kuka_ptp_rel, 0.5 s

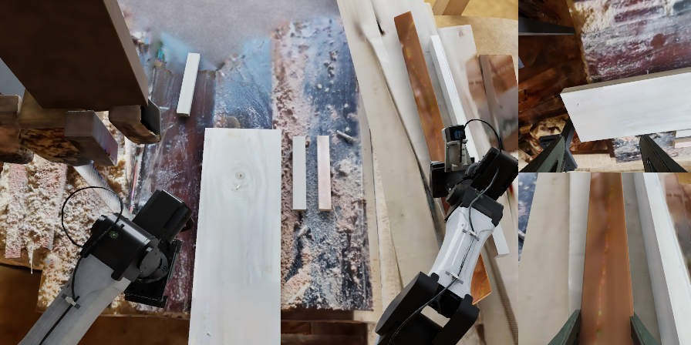R joints -34 126 104 -28 -23 -36, 513 -492 129, 71 0 -70, 13 -98 13, 42. L joints -32 94 95 -91 1 -112, 239 80 213, -1 -2 -100, 98 -17 -1, 69. Camera 91 -101 1076, 38 1 -92, 3 -100 0

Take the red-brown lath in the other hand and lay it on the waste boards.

R: PTP_REL {A1 0.01, A2 0.12, A3 0.38, A4 -0.30, A5 0.07, A6 0.01}
R: GRIP(0.0)
L: GRIP(68.8)
